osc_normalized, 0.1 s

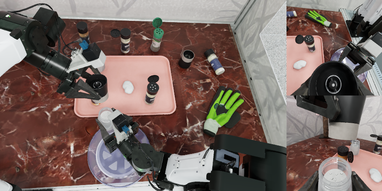R 216 39 139, 81 59 -6, 59 -81 -1, 51. L 267 56 226, -26 -80 -54, -96 17 21, 52. Camera 7 -1 711, 43 -11 -89, -6 -99 10

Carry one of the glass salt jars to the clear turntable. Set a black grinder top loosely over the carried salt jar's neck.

[0.000, 0.002, -0.001, 0.000, 0.000, 0.000, 0.78, 0.000, 0.000, 0.000, 0.000, 0.000, 0.000, 0.75]
